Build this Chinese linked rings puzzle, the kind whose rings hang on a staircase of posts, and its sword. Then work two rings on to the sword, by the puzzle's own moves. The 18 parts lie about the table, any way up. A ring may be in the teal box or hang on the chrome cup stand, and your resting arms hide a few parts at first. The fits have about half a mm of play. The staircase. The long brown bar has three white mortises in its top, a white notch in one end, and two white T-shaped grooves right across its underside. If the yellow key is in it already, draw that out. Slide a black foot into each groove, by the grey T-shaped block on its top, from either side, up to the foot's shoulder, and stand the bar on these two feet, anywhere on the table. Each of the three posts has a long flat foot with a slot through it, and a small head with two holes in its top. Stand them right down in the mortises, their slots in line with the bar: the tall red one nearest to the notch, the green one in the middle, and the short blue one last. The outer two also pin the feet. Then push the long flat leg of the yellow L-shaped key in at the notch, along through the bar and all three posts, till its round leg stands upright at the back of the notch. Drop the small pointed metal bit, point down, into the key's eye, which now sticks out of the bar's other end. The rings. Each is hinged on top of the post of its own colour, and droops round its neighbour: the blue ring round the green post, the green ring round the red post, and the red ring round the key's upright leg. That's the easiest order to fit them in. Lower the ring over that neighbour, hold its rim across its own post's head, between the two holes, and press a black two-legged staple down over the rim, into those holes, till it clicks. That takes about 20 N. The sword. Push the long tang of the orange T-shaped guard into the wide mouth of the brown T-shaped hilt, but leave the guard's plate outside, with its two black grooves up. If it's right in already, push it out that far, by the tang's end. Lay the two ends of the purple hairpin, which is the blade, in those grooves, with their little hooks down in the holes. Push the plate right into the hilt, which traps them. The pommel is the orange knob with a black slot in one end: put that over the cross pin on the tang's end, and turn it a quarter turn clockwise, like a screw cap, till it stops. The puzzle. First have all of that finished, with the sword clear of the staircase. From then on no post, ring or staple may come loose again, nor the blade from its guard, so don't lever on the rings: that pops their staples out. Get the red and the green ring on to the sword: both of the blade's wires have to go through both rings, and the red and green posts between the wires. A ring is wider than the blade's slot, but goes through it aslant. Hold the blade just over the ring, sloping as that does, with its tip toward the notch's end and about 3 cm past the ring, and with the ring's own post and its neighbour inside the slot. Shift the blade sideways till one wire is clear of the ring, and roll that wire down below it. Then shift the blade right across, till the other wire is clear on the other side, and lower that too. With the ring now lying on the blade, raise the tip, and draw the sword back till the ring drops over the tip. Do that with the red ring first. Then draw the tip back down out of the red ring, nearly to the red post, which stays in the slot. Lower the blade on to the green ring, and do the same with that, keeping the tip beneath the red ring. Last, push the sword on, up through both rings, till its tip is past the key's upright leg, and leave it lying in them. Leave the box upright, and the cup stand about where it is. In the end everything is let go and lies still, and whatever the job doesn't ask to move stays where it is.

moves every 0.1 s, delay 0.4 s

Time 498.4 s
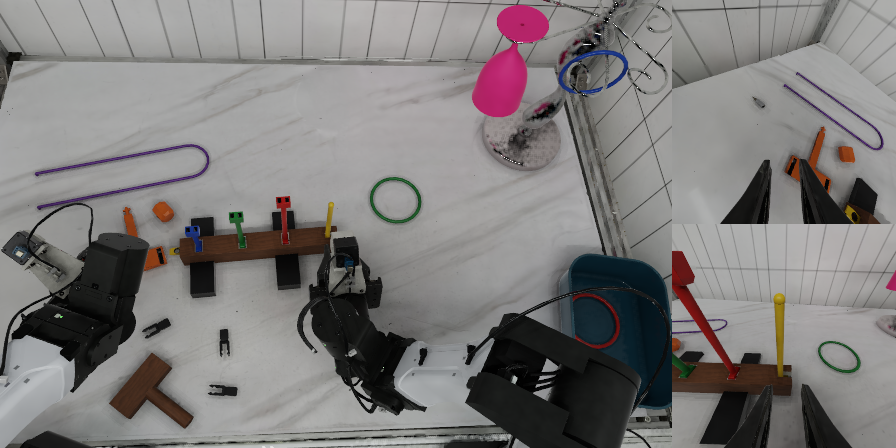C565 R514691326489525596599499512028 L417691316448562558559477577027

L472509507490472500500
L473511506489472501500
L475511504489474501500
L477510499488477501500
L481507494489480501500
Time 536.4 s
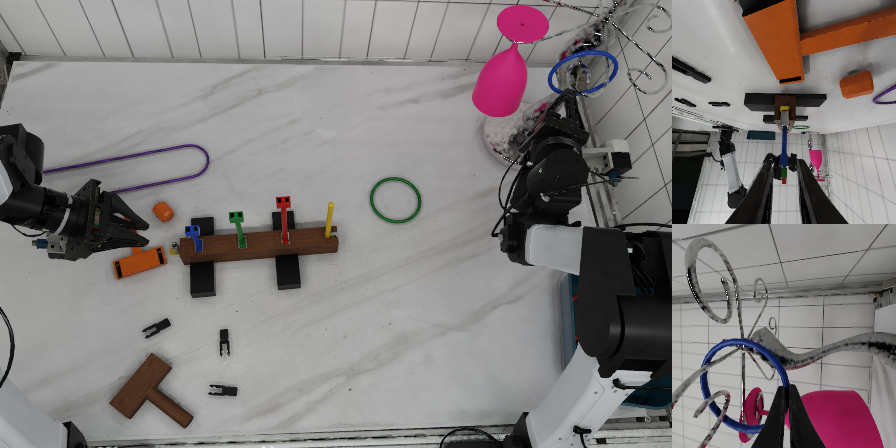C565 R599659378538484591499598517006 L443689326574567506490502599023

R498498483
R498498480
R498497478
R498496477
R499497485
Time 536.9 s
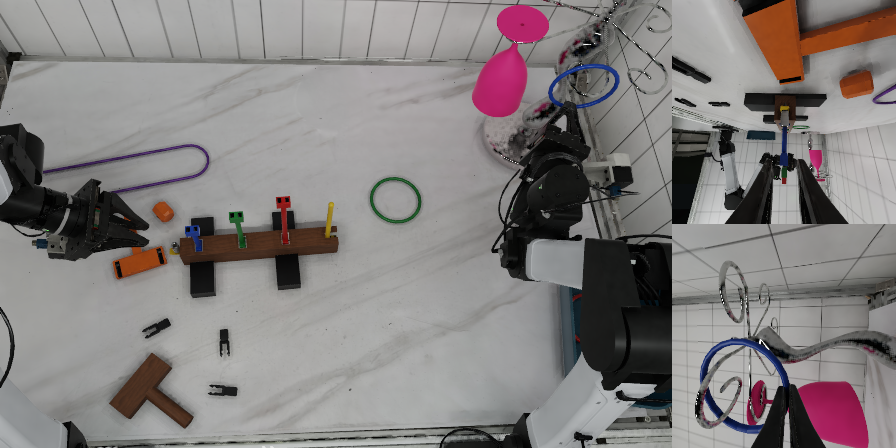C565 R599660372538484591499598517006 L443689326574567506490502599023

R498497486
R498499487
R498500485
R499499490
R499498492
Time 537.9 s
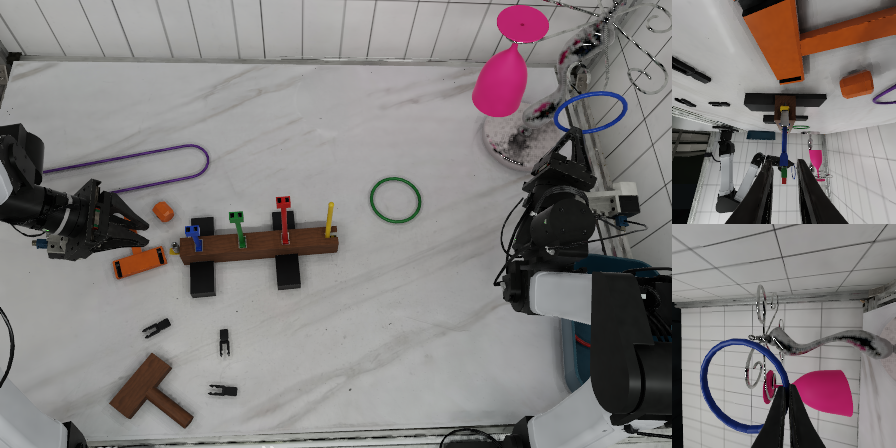C565 R598659361538483591500598519006 L443689326574567506490502599023

R499501496
R500501498
R500502499
R500502499
R500502499
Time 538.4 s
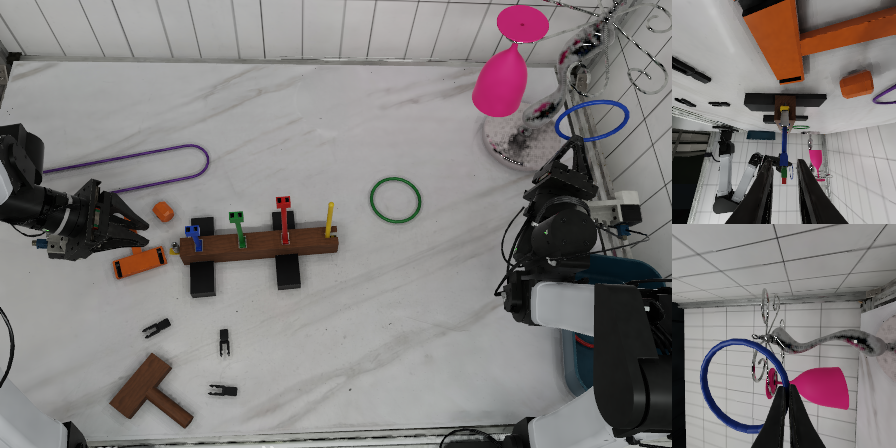C565 R598658357539483591500598519006 L443689326574567506490502599023

R500502499
R500502500
R500502500
R500502500
R500502501
R500503501
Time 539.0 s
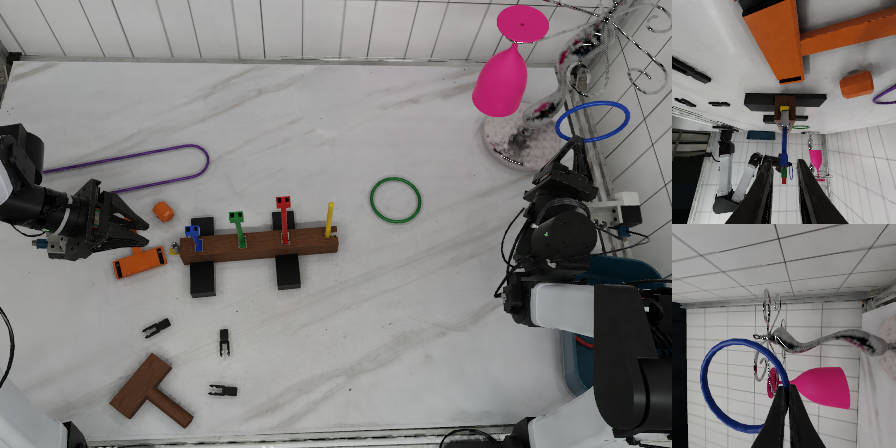C565 R598658357538482591500598520006 L443689326574567506490502599023

R500502501
R500502501
R500502501
R500502501
R500502501
R500502501
R500502501
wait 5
R492504490493499499494
R484508480487498499494
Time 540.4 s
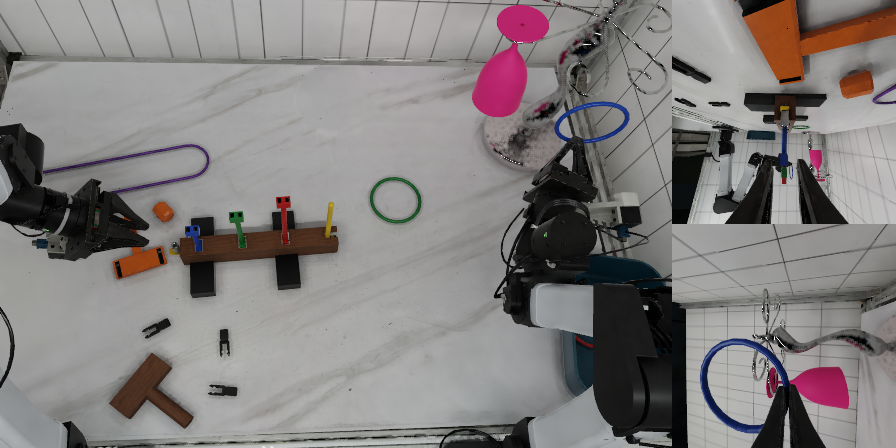C565 R598658357538482591500598519006 L443689326574567506490502599023

R477511470480497498494
R476510465477497498494
R485514475480499498494
R486527475475500497494
R485539474469500497494
R480540467466499496494
R481536463467499496494
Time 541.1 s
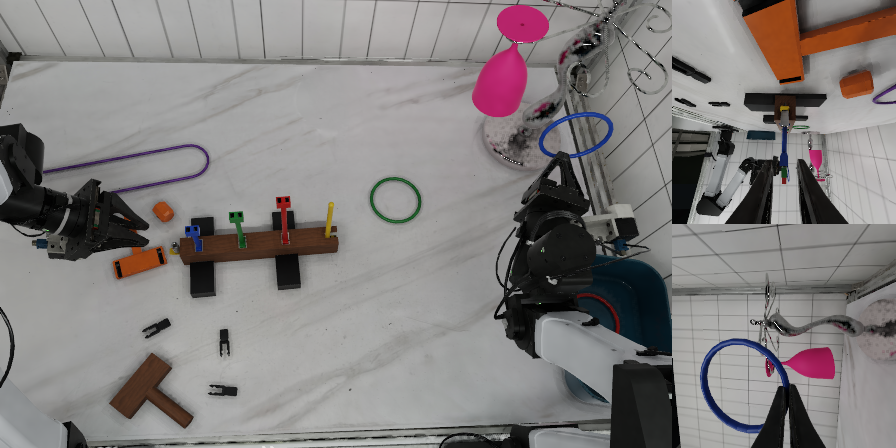C565 R590657348532493594500600507006 L443689326574567506490502599023

R484538466466500496494
R487539468466500496494
R490537469467501496494
R491536469468501496494
R493535471469501496494
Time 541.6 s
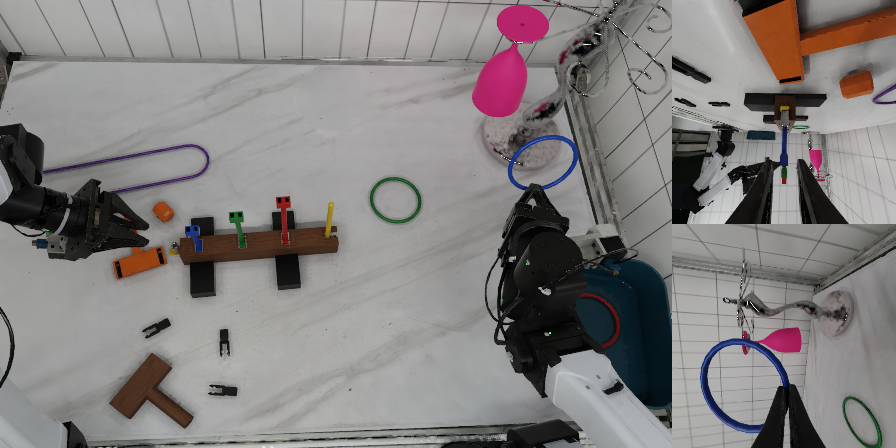C565 R580664337527520594505597478006 L443689326574567506490502599023

R495534473469501496494
R497536475469501495494
R496536477470500496494
R495536480471499497494
R495535483471499497494
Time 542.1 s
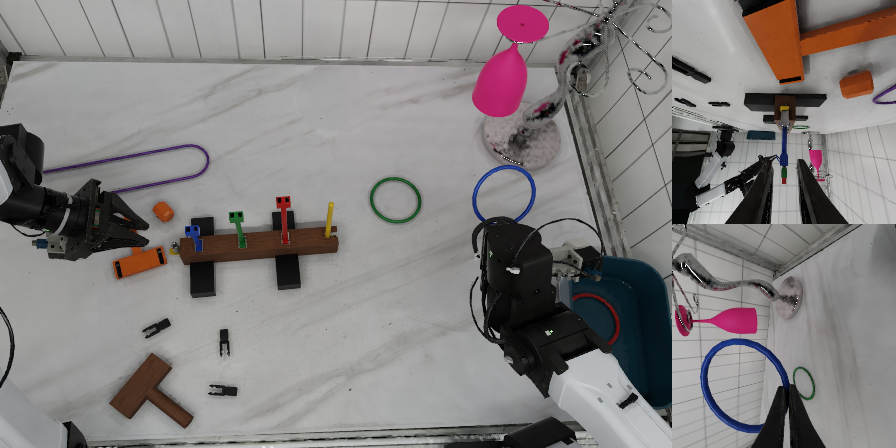C565 R573675329523553582513582444006 L443689326574567506490502599023

R495535486472499497494
R496534487472498498494
R497534488472498498494
R498532489474498498494
R501522491480498498494
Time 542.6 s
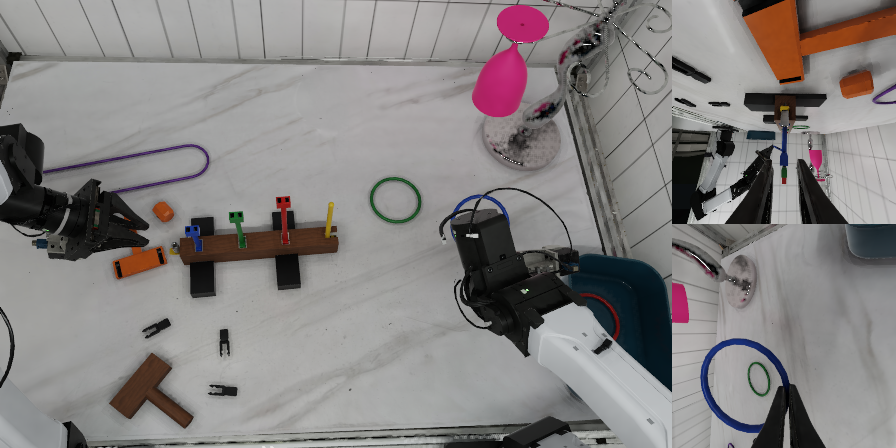C565 R570689324526578557519554418006 L443689326574567506490502599023

R504517490487499498494
R505513491492500498494
R505513493494500498494
R506514493494501498494
R506513493495501498494
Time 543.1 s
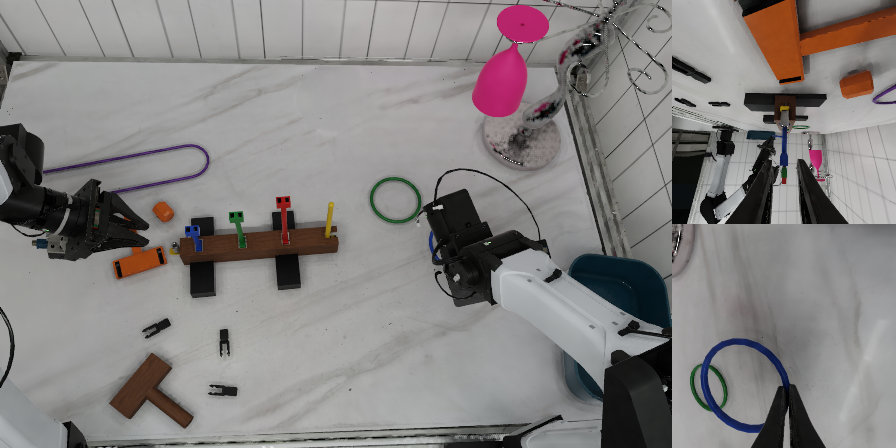C565 R566703323526591533524527407006 L443689326574567506490502599023

R507512492495501497494
R507510492495501497494
R508510492496501497494
R508510492496501497494
R508509491497501498494
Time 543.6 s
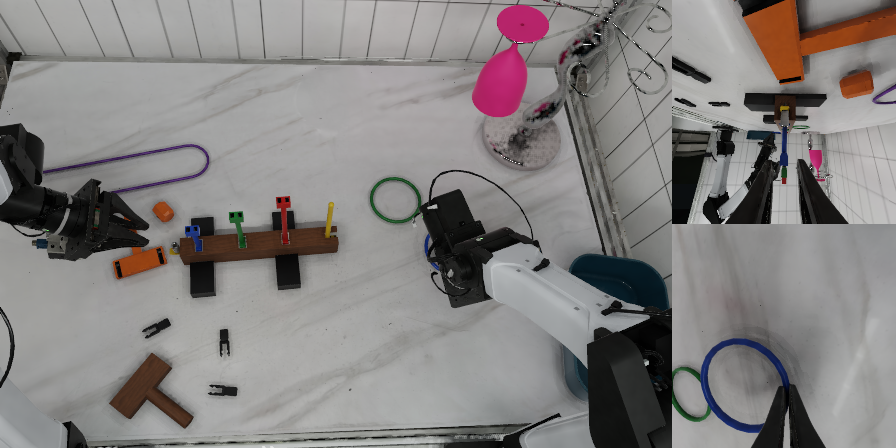C565 R566707323525592529525522406006 L443689326574567506490502599023

R508507492497501498494
R508505492497502498494
R508503492497502497494
R508502492496502497494
R508502491496502497494
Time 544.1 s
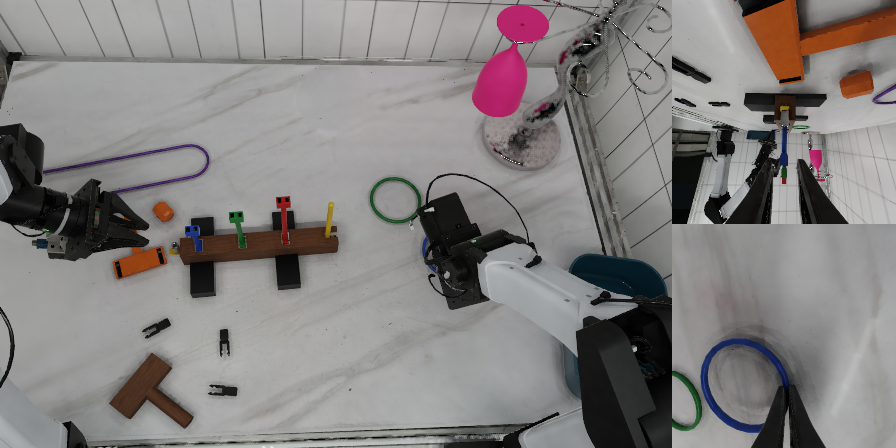C565 R566710323525593528526521406006 L443689326574567506490502599023

R508502491496502497494
R507501493497502497494
R506501493497501498494
R505501495
R504500497
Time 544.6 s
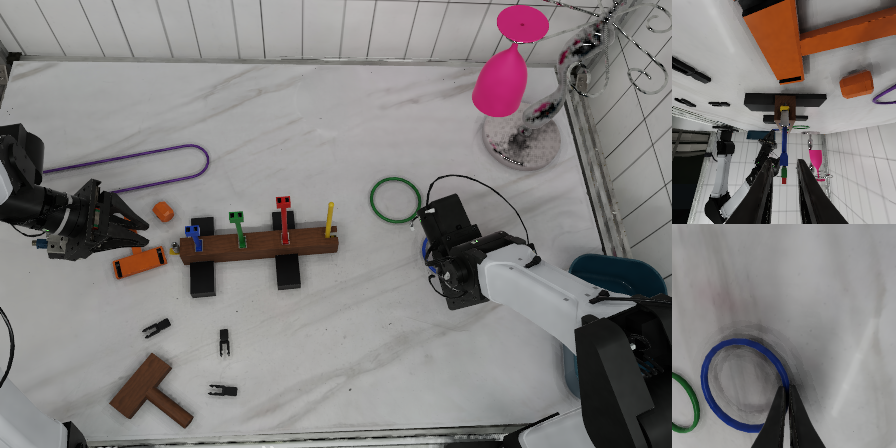C565 R566711323525593528525521406006 L443689326574567506490502599023

R502500499
hold
hold
hold
hold
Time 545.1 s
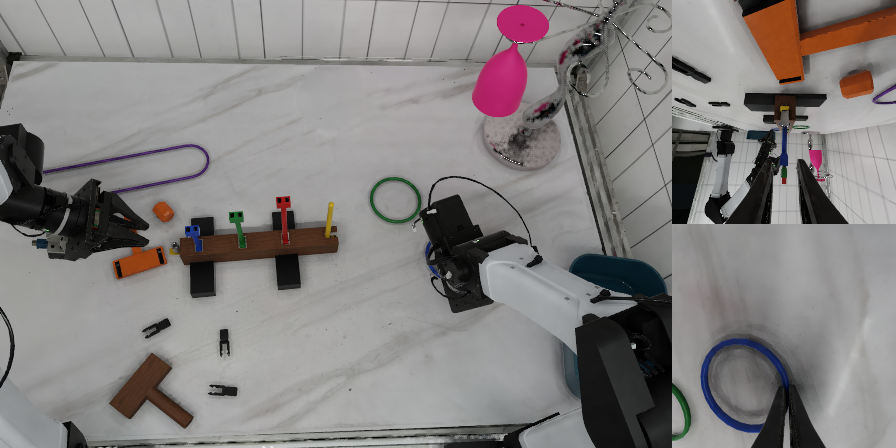C565 R567711321526593525525518405006 L443689326574567506490502599023

R500500500501500500518
R500500500501500500518
R499499501501500500514
hold
hold
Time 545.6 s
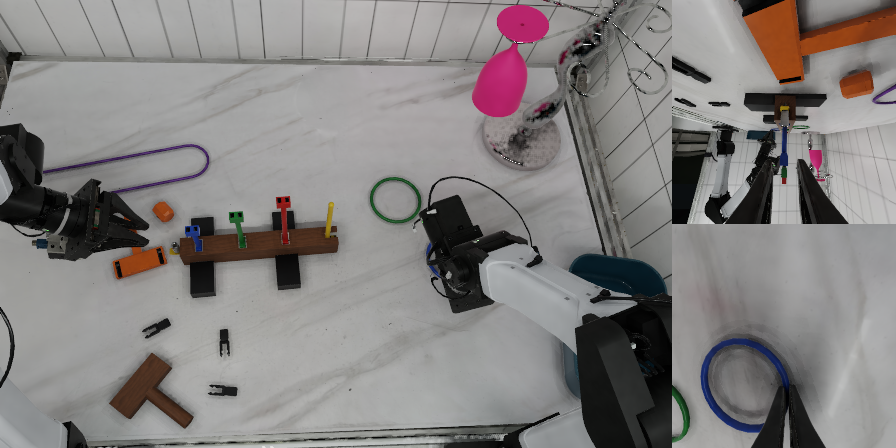C565 R568711321527593525525518405007 L443689326574567506490502599023

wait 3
R498491498
R497483496
R495474495
R492466498
R491457499503498501500
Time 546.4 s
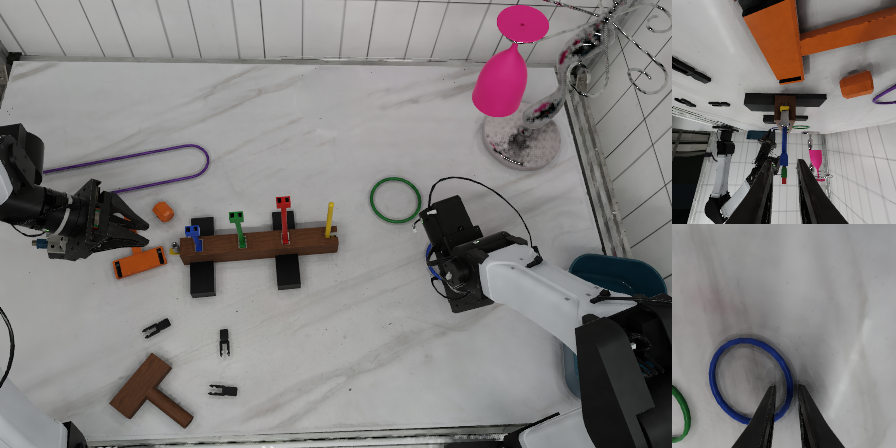C565 R568711321527593525525519405022 L443689326574567506490502599023

R493453496502497500500
R502455493500489499500
R510459491499482499500
R516469489498475498500
R517475490497472499500
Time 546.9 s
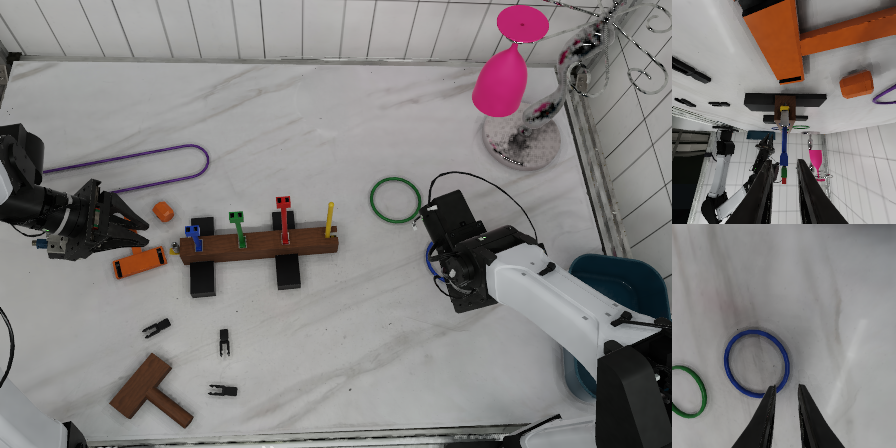C565 R567702319527593525525518405022 L443689326574567506490502599023

R514483490496469499500
R512489490496467499500
R510490491496465499500
R509490493497465500500
R508490495498464501500
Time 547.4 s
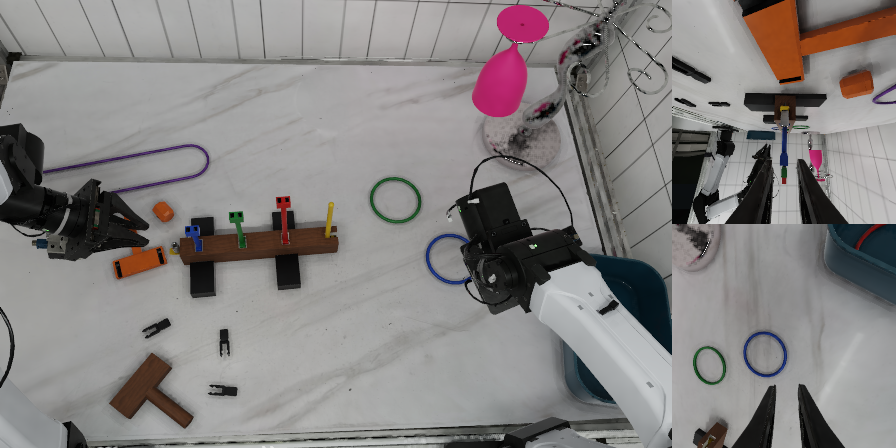C565 R573688316524592531543519412022 L443689326574567506490502599023

R507491495499464501500
R507491494499463501500
R506491495500462501500
R506491496500462501500
R505491497501462502500
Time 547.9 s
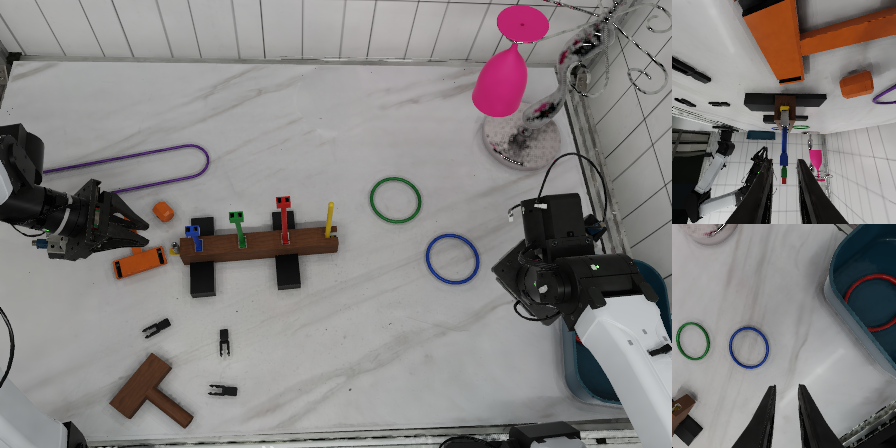C565 R582684311515593533570513430022 L443689326574567506490502599023

R505489498503462502500
R505487501504462502500
R506486503505462502500
R506487503505462502500
R507489502505462502500
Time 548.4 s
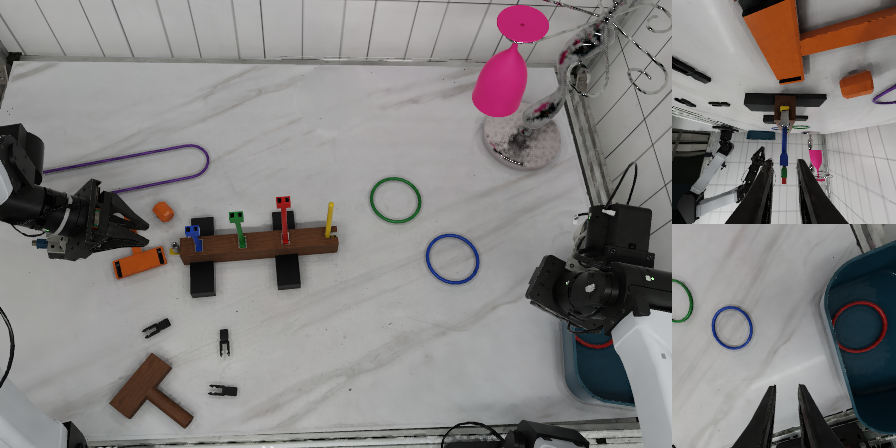C565 R590684306504595530590509457022 L443689326574567506490502599023

R507489501505462502500
R508490502506462502500
R508491501506462502500
R509492501506463502500
R509493501506464502500
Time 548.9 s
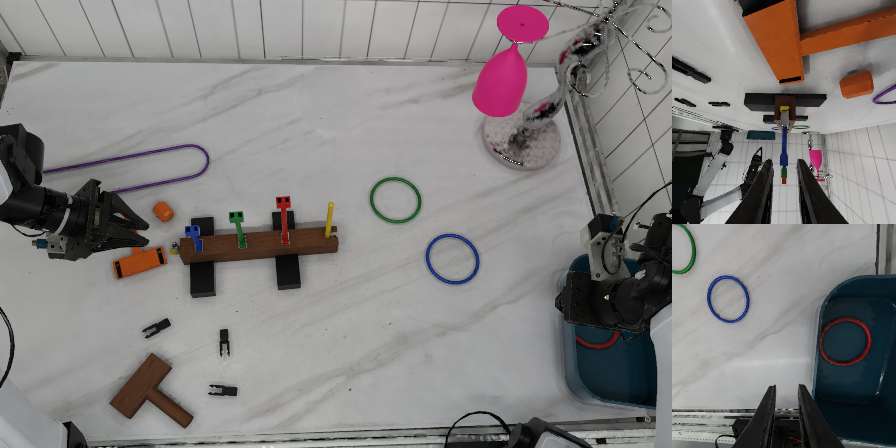C565 R597683303492596526599510492022 L443689326574567506490502599023

R509494500506464502500
R510495499506465503500
R510497499506465503500
R511498499505466503500
R510501499505466503500
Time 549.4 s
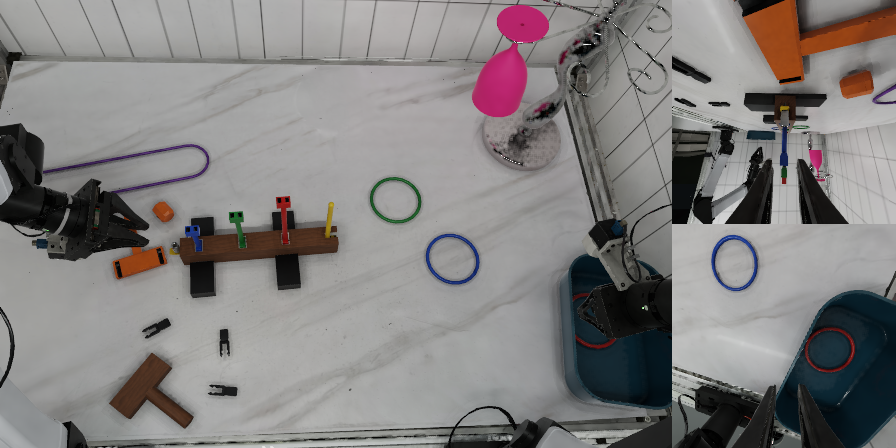C565 R605683300483597520595511529022 L443689326574567506490502599023

R510502498505469502500
R507501498504475502500
R505502499504480502500
R503502501504485502500
R503503501503488502500
